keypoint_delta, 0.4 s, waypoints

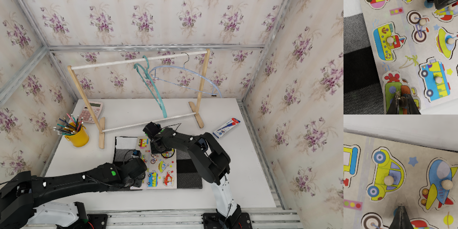R -56 849 478, -8 94 34, 98 1 19, 0. L -157 812 319, 15 88 46, 97 -4 -24, 12. Camera 875, 0 76 65, 100 -1 0

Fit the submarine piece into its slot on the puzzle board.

R502511498502502497502502497 L514511490470496518491495504
